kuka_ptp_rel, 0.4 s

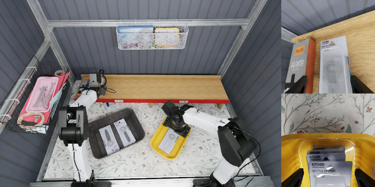R joints 33 100 65 -50 12 69, 291 -153 57, 17 -12 -98, -59 -81 -1, 87. L joints -2 119 90 -12 -17 21, 573 335 131, 73 26 -64, -5 -90 -43, 76. Camera -107 54 902, 62 -1 -78, -2 -100 -1

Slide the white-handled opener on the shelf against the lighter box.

R: PTP_REL {A1 -0.03, A2 0.25, A3 0.36, A4 -0.02, A5 0.04, A6 0.18}
R: GRIP(87.3)
L: PTP_REL {A1 0.95, A2 -0.09, A3 -0.16, A4 0.25, A5 0.74, A6 0.67}
L: GRIP(76.0)
